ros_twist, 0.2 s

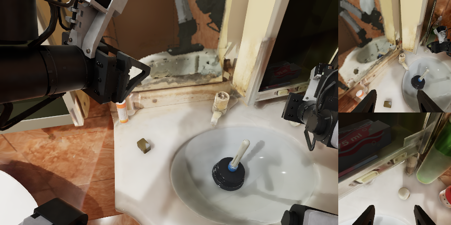R 326 -334 120, 77 -31 -56, -34 -94 4, 55. L 207 93 338, 70 -59 -40, -64 -77 0, 59. Camera -84 22 543, 67 2 -74, 2 -100 0

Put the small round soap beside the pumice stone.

right_twist: {linear: {x: 0.038, y: -0.074, z: -0.098}, angular: {x: 0.01, y: -0.01, z: -0.30}}
right_gripper: {position: 0.056}
left_twist: {linear: {x: 0.000, y: 0.000, z: 0.000}, angular: {x: 0.00, y: 0.00, z: 0.00}}
left_gripper: {position: 0.060}
